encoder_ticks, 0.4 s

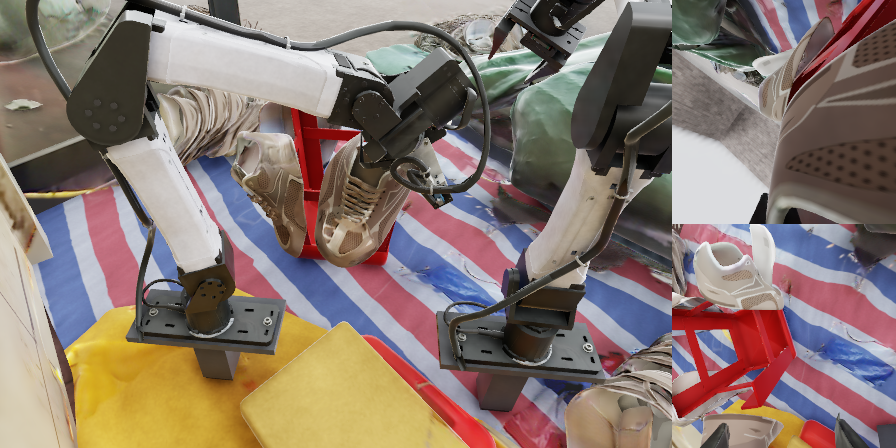R joints -3 83 101 -84 -15 26, 301 -199 452, 42 25 -87, -33 -85 -40, 60. L joints -72 79 60 -32 -51 98, 227 -51 369, 86 -15 -48, -17 82 -55, 6. Camera -415 0 734, 75 7 -66, 10 -100 0
2019,2990,3197,1095,1877,2343,60,1225,2948,2730,1689,1469,3164,6

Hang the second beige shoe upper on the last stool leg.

2019,2990,3197,1095,1877,2343,60,1269,3009,2770,1723,1542,3176,0
